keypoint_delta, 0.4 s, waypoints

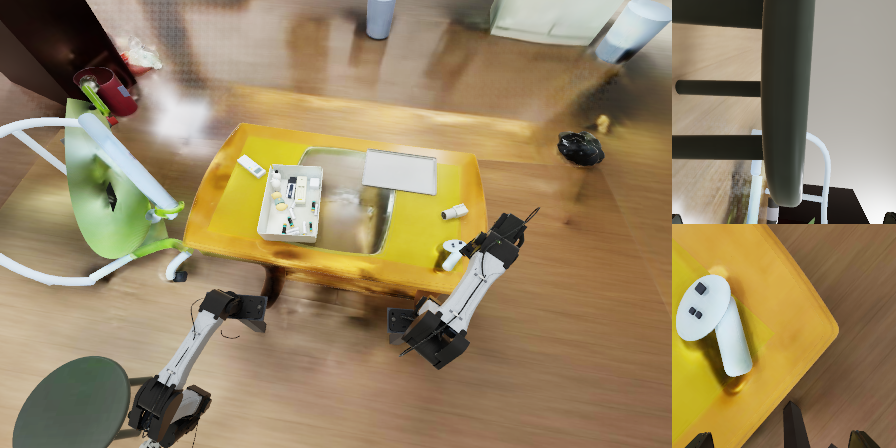R 444 797 317, 36 91 22, 55 -2 -84, 64. L -634 1169 -90, -99 12 10, -12 -99 -1, 92. Camera 1433, 2 88 48, 100 -2 0

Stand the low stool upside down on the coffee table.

R500500500498500504503500497 L453509495502492494495493495
